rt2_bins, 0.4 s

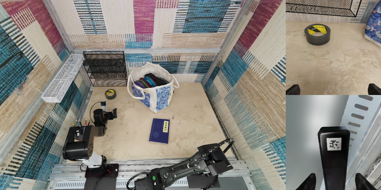R -74 -11 28, 1 -2 -100, 96 27 1, 59. L 398 306 89, 91 -11 -39, -7 -99 12, 97. Camera -134 53 879, 65 -1 -76, -2 -100 0

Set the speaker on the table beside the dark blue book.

0 129 124 118 126 127 128 99 128 128 128 128 128 128 1
